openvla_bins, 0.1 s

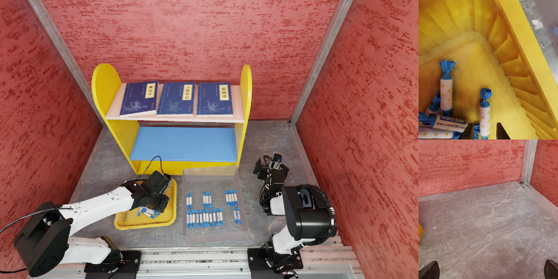R 281 106 908, 20 -59 78, 98 19 -10, 93. L -207 276 856, 12 40 91, 92 29 -25, 20. Camera 887, -1 -63 -77

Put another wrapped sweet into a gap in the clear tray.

128 128 128 128 128 128 255 128 130 130 128 128 128 57
